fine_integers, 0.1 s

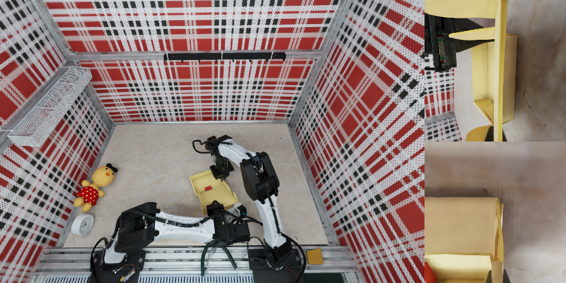R 338 -114 30, -14 -4 -99, 34 -94 -1, 6. L 189 -77 92, 87 7 -49, -48 -17 -86, 2. Camera -120 -68 875, 64 0 -77, -1 -100 -1
33782,-11433,2967,30700,5451,-2247,622,18941,-7705,9185,-17441,14117,-9463,213

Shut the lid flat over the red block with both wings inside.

33791,-11428,2971,30700,5451,-2244,412,18871,-7709,9181,-17402,14122,-9476,0
